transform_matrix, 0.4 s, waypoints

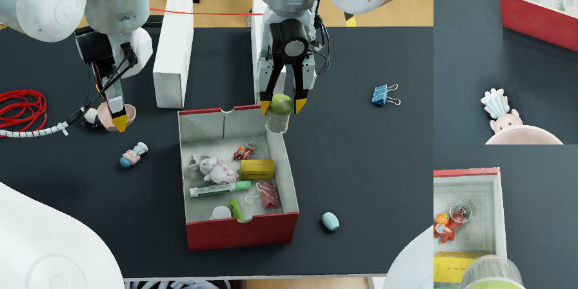R 703 -82 182, 0 -1 -100, 7 -100 1, 49. L 707 225 161, 1 0 -100, -90 -43 -1, 68. Camera 91 41 843, 62 -1 -78, 0 -100 1
right matrix: 0.997 0.074 -0.003 0.703 0.074 -0.997 -0.009 -0.082 -0.004 0.009 -1.000 0.182; gripper: 0.049
left matrix: 0.432 -0.902 0.010 0.707 -0.902 -0.432 0.001 0.225 0.004 -0.009 -1.000 0.161; gripper: 0.068

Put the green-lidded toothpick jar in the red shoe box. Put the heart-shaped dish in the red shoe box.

right matrix: 0.994 0.109 -0.003 0.733 0.109 -0.994 0.000 0.014 -0.003 -0.001 -1.000 0.134; gripper: 0.005
left matrix: 0.424 -0.906 0.004 0.705 -0.906 -0.424 0.000 0.211 0.002 -0.004 -1.000 0.161; gripper: 0.028
